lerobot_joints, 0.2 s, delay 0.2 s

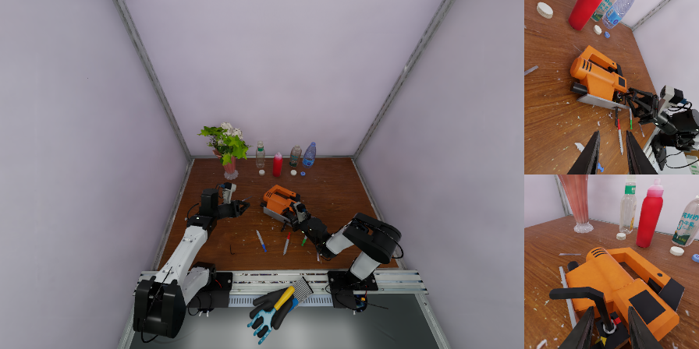R joints 47 99 15 70 14 4, 294 -67 93, 83 50 -25, 51 -86 0, 34. L joints -8 58 36 -14 43 -25, 271 154 198, 49 -75 -44, -33 -63 70, 26. Camera -116 87 895, 63 -1 -78, -1 -100 1
{"right_j1.pos": 47.2, "right_j2.pos": 99.4, "right_j3.pos": 15.3, "right_j4.pos": 69.5, "right_j5.pos": 14.1, "right_j6.pos": 4.2, "right_grip.pos": 38, "left_j1.pos": -8.0, "left_j2.pos": 58.3, "left_j3.pos": 36.0, "left_j4.pos": -14.2, "left_j5.pos": 42.6, "left_j6.pos": -25.0, "left_grip.pos": 29}

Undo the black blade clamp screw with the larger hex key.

{"right_j1.pos": 52.0, "right_j2.pos": 80.7, "right_j3.pos": 16.2, "right_j4.pos": 37.9, "right_j5.pos": 23.2, "right_j6.pos": 11.4, "right_grip.pos": 38, "left_j1.pos": 6.2, "left_j2.pos": 60.6, "left_j3.pos": 44.8, "left_j4.pos": -49.4, "left_j5.pos": 56.5, "left_j6.pos": -62.1, "left_grip.pos": 30}
